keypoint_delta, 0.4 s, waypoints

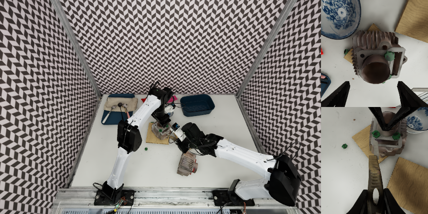R 92 754 368, -45 78 43, 68 -1 73, 23. L -9 760 501, 1 100 1, 63 1 -78, 82. Camera 899, -1 78 63, 100 1 0

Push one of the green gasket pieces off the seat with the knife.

R500500500509500510490500489 L497502500540499565456501424
